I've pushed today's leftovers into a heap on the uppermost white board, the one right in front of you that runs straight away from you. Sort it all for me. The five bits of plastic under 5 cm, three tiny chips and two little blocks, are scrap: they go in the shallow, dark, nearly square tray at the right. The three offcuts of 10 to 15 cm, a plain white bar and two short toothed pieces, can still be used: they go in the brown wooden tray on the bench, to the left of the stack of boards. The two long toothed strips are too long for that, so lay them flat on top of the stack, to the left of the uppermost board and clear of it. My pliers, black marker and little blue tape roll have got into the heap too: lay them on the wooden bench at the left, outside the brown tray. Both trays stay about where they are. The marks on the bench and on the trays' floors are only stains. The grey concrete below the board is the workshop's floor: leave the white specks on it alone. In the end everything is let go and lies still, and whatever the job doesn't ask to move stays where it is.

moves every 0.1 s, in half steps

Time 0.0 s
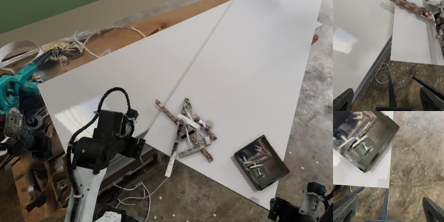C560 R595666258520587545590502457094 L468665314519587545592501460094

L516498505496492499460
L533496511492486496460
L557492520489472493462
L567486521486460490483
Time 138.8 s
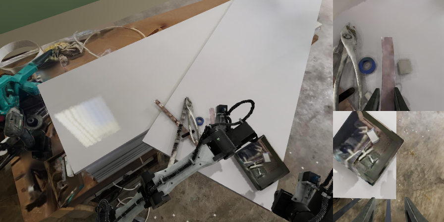C560 R593664267525585547588501453042 L549676332503569572600505492020

L504492501
L506488500
L504488501
L504488501
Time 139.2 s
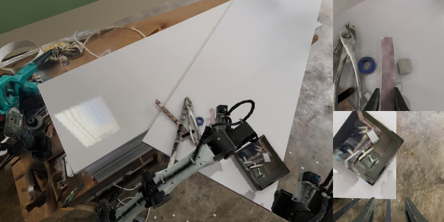C560 R593664267525585547588501453042 L549677332502569572600505492020

L503488501
L499480498
L491464492
L481450487
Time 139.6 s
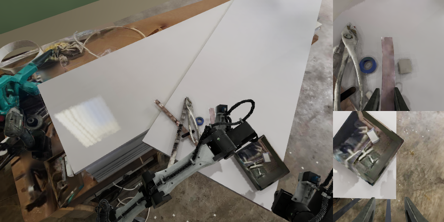C560 R593664267525585547588501453042 L548675332503569572600504492020

L477452486501500497500
L479468488
L489482491
L496496495
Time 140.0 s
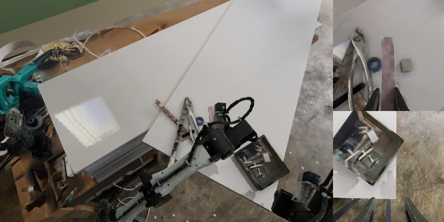C560 R593664267525585547588501453042 L546670330503569572600504492020

L499496498
L502492499
L502490499
L500490500
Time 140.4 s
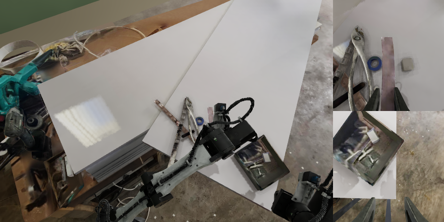C560 R593664267525585547588501453042 L546671330502570572600505492020

L500490500
L502490499
L502486499
L502484499
L502484499
L502484499
L502484499
L500484500505500494500
L498484501505500494500
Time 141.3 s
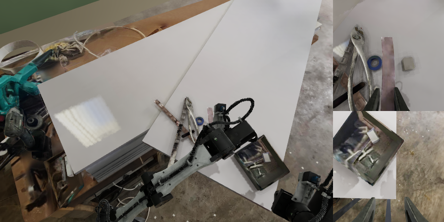C560 R593664267525585547588501453042 L545673330501571571599507492020

L492484500505500494500
L489464499508500487500
L477444499511500482500
L469432501514500479500
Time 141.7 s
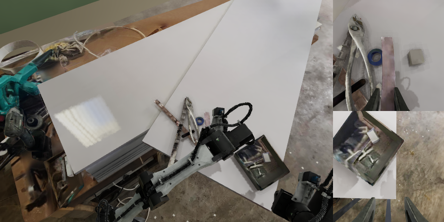C560 R593664267525585547588501453042 L543678329497573568599512491020

L449432504514498479500
L433440506512496484500
L420448506510496484500
L416450505510494484500
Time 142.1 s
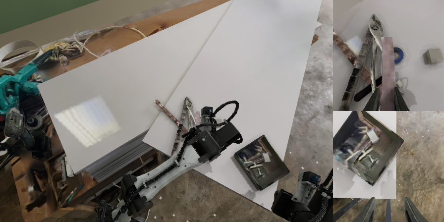C560 R593664267525585547588501453042 L531675328495573568599512494020

L437454505510496486500
L439452505512498486500
L436460503510498486500
L422466499509496489500
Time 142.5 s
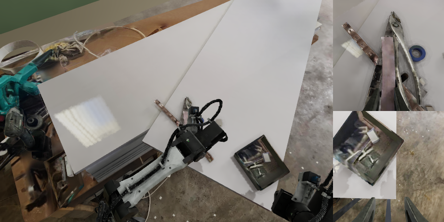C560 R593664267525585547588501453042 L519675328493573568599512497020

L415458502509496489500
L415458502511496488500
L414462500509496489500
L437466501510498491500
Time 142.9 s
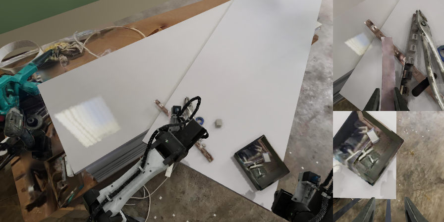C560 R593664267525585547588501453042 L504673327490574567599512501020

L439468500510498491500
L435472499510498491500
L418474499508496493500
L435468499510498493500
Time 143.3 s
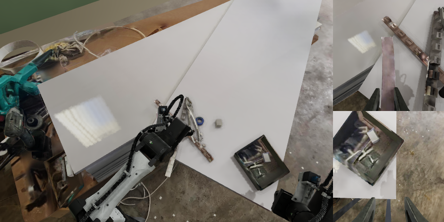C560 R593664267525585547588501453042 L492673327487575565599513505020

L437466501512498492500
L435472499510500493500
L418478500508496493500
L437474501510498493500
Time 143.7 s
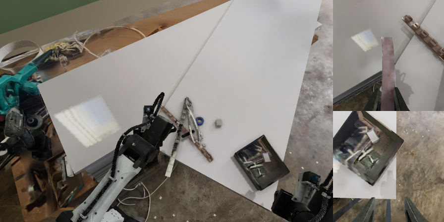C560 R593664267525585547588501453042 L480672326484575564599513509020

L441472498511500494500
L439476498511502494500
L422478497509498495500
L439476498511500494500
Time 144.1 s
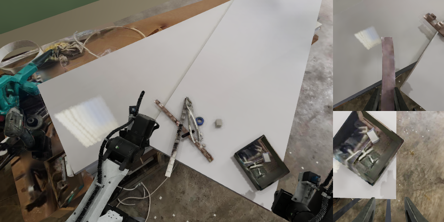C560 R593664267525585547588501453042 L467672325481576562598514514020

L444474497513502496500
L442478495511502496500
L425480494511500496500
L444476497513502496500
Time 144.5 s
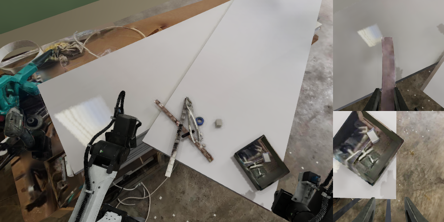C560 R593664267525585547588501453042 L455673323478577560597515518020

L448476495514504498500
L444476495514504498500
L431478492512502498500
L424476490513500500500
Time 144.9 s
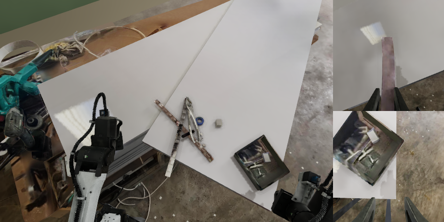C560 R593664267525585547588501453042 L443673320475578557596515522020

L429476489515504500500
L438478490515506502500
L439478488515506502500
L440476489516508503500
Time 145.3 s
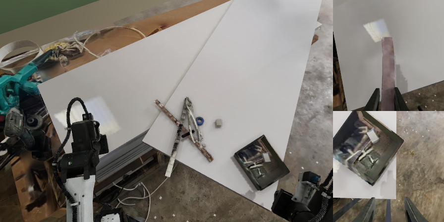C560 R593664267525585547588501453042 L430673316473580554595515526020

L443474493516506503500
L443476491516508505500
L440476489516508505500
L445476490517508507500
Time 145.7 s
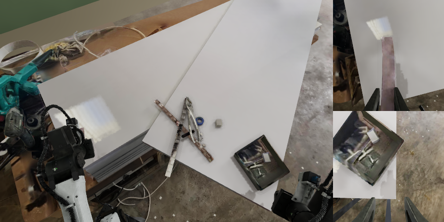C560 R593664267525585547588501453042 L417674311470580552594515531020

L442474489515508508500
L439476488515510508500
L438476488515508508500
L436478491514508510500
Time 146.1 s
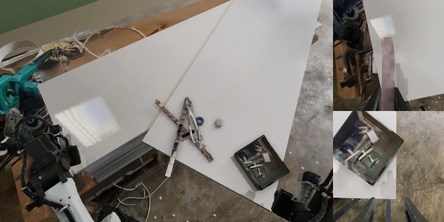C560 R593664267525585547588501453042 L406675305468581550593515535020

L435478493514510510500
L427474489514510512500
L421474489514508512500
L420472492516510516500
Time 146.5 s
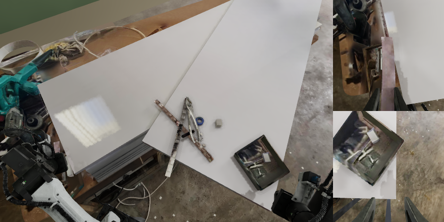C560 R593664267525585547588501453042 L395678298469583547592514538020

L418470492516510518500
L437468501516510518500
L440482504514510519500
L443498505514510519500
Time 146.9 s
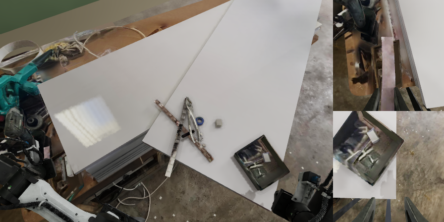C560 R593664267525585547588501453042 L386680294467582547591514538020

L432516498514506519500
L446518502511506515500
L461534508511508513500
L471542513513510515500
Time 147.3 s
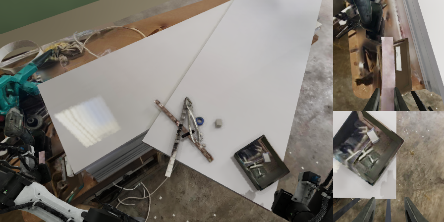C560 R593664267525585547588501453042 L379688292466582546591515539020

L473556513513508515500
L471558515514506517500
L467552523515508522500
L465538523517508522500
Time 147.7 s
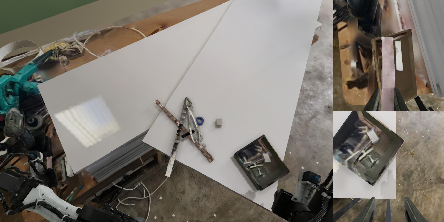C560 R593664267525585547588501453042 L379703291468583546591514538020

L464540524517506522500
L462544525517506522500
L464550526515506520500
L462552527514506519500
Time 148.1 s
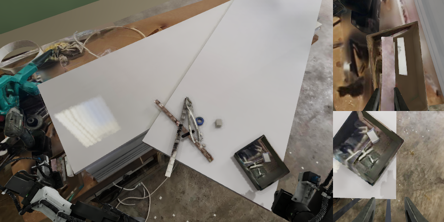C560 R593664267525585547588501453042 L377715291467582547591515538020

L458550526515506520500
L460538525515506520500
L465538523515506520500
L469532522515506520500
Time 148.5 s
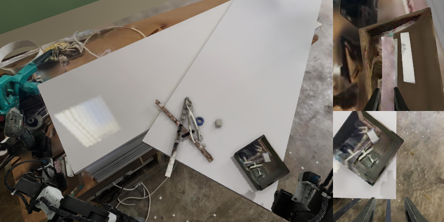C560 R593664267525585547588501453042 L375727292466581547591516538020

L473522521514506519500
L477514520514506517500
L478510517514506517500
L485508513511506513500
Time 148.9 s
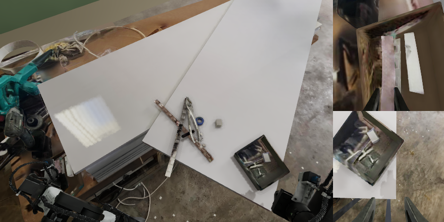C560 R593664267525585547588501453042 L372731294463578550590519538020

L500508506509504508500
L511508501506504505500
L518510498
L522510495502502499500
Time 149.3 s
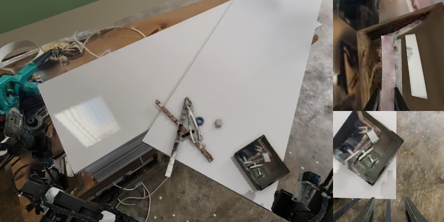C560 R593664267525585547588501453042 L372732294460576552590521538020

L527512494
L531512492
L537514491
L535514491500502494500
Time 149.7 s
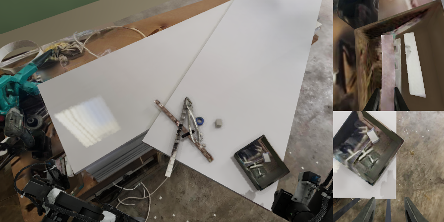C560 R593664267525585547588501453042 L373733294460575552590522538020

L529512493500502494514
L523510495500502494514
L520504496501502496509
L513498500
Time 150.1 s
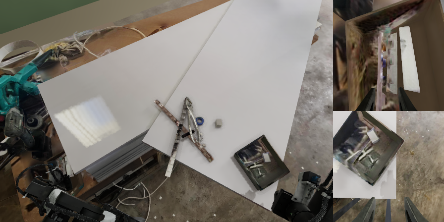C560 R593664267525585547588501453042 L375735293462577551591519538033

L511496501
L509494501
L509494501
L509494501
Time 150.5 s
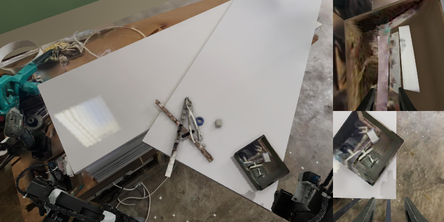C560 R593664267525585547588501453042 L376735293462577551591519538033

L509494501
L507494502
L505492503
L505492503
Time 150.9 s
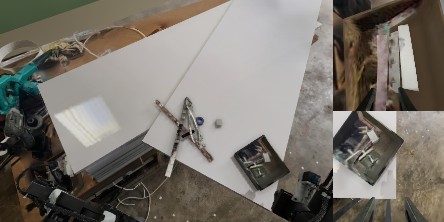C560 R593664267525585547588501453042 L376735293463578551591519538033

L505492503
L505492503
L503492503
L503492503
L501492504
L501492504
L501492504
L501470504
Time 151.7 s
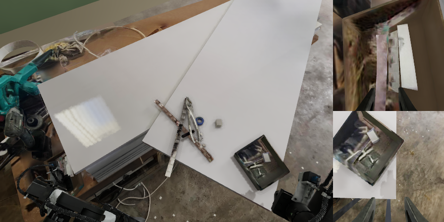C560 R593664267525585547588501453042 L377735293463578551591519538033

L501450504
L499410504
L492380507
L488356508503502503507
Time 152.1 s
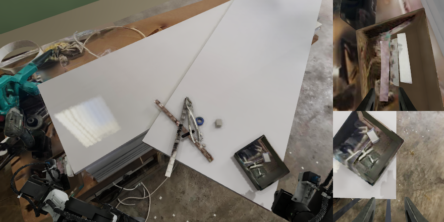C560 R593664267525585547588501453042 L376723293462577551590520538034

L497354505503502501507
L509358501
L516362497498502492500
L526362502499504490500
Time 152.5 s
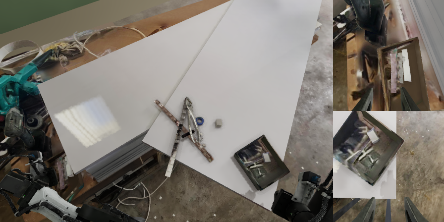C560 R593664267525585547588501453042 L374700294460575552590522538039

L535364506499504490500
L567378519499506490500
L596390533501508489500
L609422539500506487500
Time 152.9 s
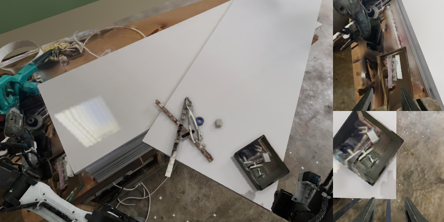C560 R593664267525585547588501453042 L382681298464576554592520533039

L603446533501500489500
L589466529499496490500
L560476519500492494500
L555474521501492496500
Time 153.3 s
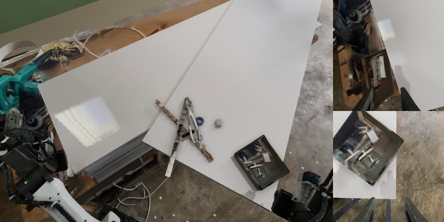C560 R593664267525585547588501453042 L397678303470579554595516529039

L558470524504490499500
L569466533504494499500
L572464534506494500500
L569466533506490500500
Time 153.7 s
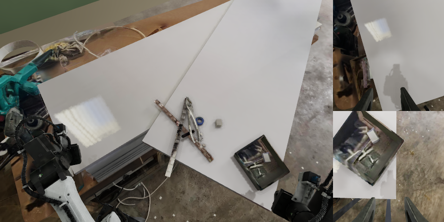C560 R593664267525585547588501453042 L410677309475580554596514525039

L558464530506490500500
L558462530508488500500
L558460532508488500500
L556462531508488500500
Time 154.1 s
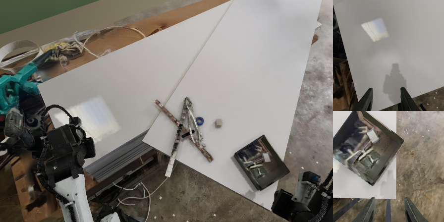C560 R593664267525585547588501453042 L422675315477580555597512522039

L556464533508488500500
L555470535508488500500
L556474537506490498500
L558478538506488498500
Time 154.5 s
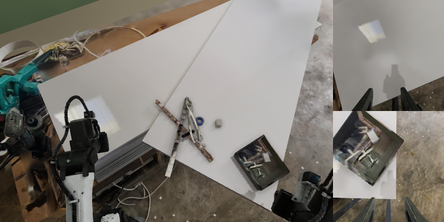C560 R593664267525585547588501453042 L434673319479580556597511520039

L560476538506488498500
L566476538508490498500
L543478529508488498500
L543480529508486498500
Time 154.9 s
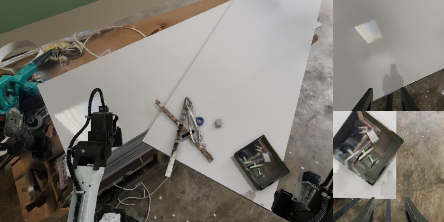C560 R593664267525585547588501453042 L446672324482580556598510518039

L549480531508488498500
L570480537508492498500
L554482531508492498500
L553484529508490498500
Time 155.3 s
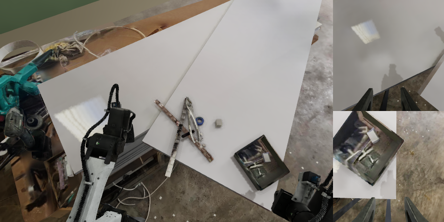C560 R593664267525585547588501453042 L457672327484581557598508517039

L557484528508490500500
L573482534508492498500
L558486530508492498500
L555486529508490498500
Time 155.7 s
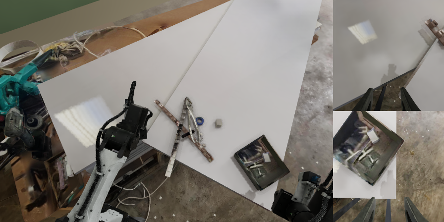C560 R593664267525585547588501453042 L468672331486581557599506515039

L560486530508490498500
L576484535508494498500
L560488530508492500500
L557492528506492500500
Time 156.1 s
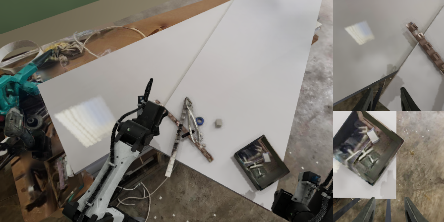C560 R593664267525585547588501453042 L480672334488581558599505513039

L561490529506492500500
L578488534508494498500
L561492529506494498500
L560494525504494501500
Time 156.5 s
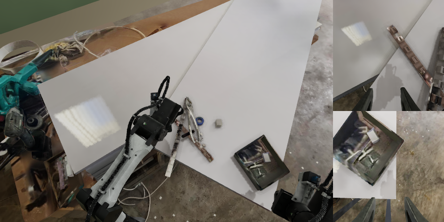C560 R593664267525585547588501453042 L491672338491581558599503512039

L564492524504492501500
L572492523506494500500
L578500522504494501500
L576502522503494503500
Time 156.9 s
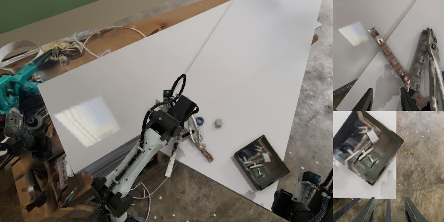C560 R593664267525585547588501453042 L504672341493580559599501510039

L552500519503492503500
L553504517505494503500
L555508516505494503500
L552502517507494502500
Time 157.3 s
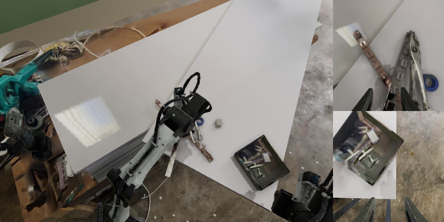C560 R593664267525585547588501453042 L515672343495580560600499510039

L555508521508496500500
L546512521510496499500
L545508524511496496500
L546504525513496496500
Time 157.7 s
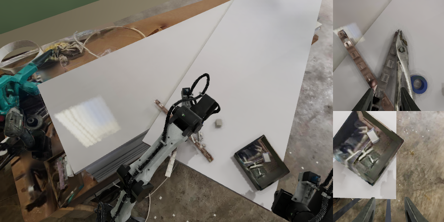C560 R593664267525585547588501453042 L521674344496580560600499508039

L547498529517494493500
L538496528515494493500
L532500523513494496500
L527504519510494499500
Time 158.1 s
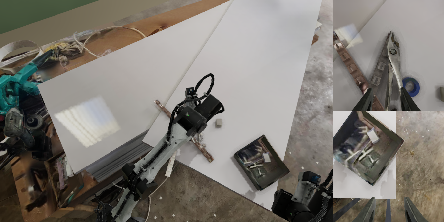C560 R593664267525585547588501453042 L525675346497579562600497508039

L526508515509494501500
L525506519508496500500
L519508521508496500500
L515506522508496498500
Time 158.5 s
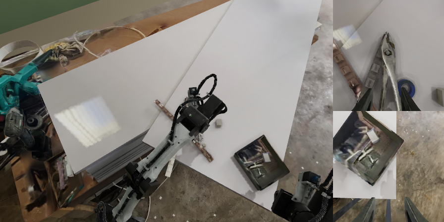C560 R593664267525585547588501453042 L527675347498578562600497508039

L513504521508496498500
L513504521508496498500
L513504521508496498500
L513504521508496498500
L513504521508496498500
L510502520508496498500
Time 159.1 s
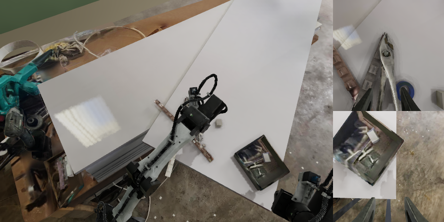C560 R593664267525585547588501453042 L528677348498578563600496508039

L507498515508496498500
L503492510506496498500
L500490506504496499500
L499494503
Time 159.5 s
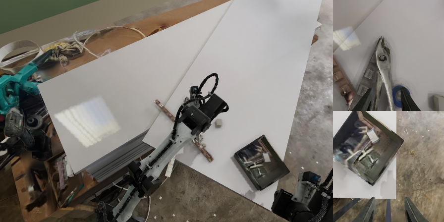C560 R593664267525585547588501453042 L530676350499576565599494508039

L494498500
L491502497
L491502497
L491502497
L491502497
L491502497
L491502497
L491502497
L487512498499496504500
L482522502498494507500
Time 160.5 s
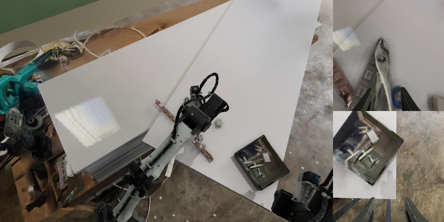C560 R593664267525585547588501453042 L530678350498577564600496508039

L480540509495494512500
L481526514499494509500
L485524517500496508500
L484526516499496509500
